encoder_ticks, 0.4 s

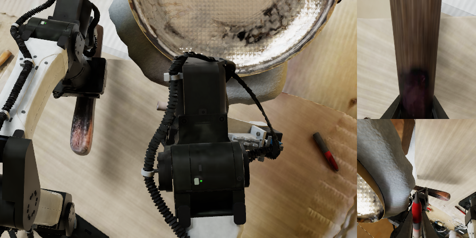R joints 37 86 110 -85 -2 104, 248 35 328, 36 32 -87, -83 -32 -46, 12. L joints 25 87 59 -61 4 -5, 237 255 79, 4 -6 -100, 49 -87 7, 34. Camera 76 -63 1058, 21 14 -97, 56 -83 0
2470,3022,3294,1080,2022,3233,12,2329,3043,2719,1357,2094,1989,34

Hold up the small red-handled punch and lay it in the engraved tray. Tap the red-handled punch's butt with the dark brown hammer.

2453,3135,3498,1045,2121,3245,0,2303,3078,2656,1469,2048,1979,0
